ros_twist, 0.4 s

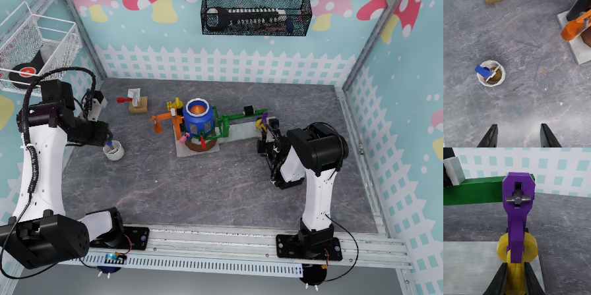R 419 -177 59, 96 23 -17, 24 -97 1, 16. L 237 337 229, 48 -7 -87, -13 -99 0, 38. Camera -198 -32 845, 56 2 -83, 5 -100 1

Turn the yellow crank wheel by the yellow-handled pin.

right_twist: {linear: {x: 0.000, y: 0.001, z: 0.000}, angular: {x: -0.01, y: 0.00, z: 0.00}}
right_gripper: {position: 0.015}
left_twist: {linear: {x: 0.000, y: 0.000, z: 0.000}, angular: {x: 0.00, y: 0.00, z: 0.00}}
left_gripper: {position: 0.039}
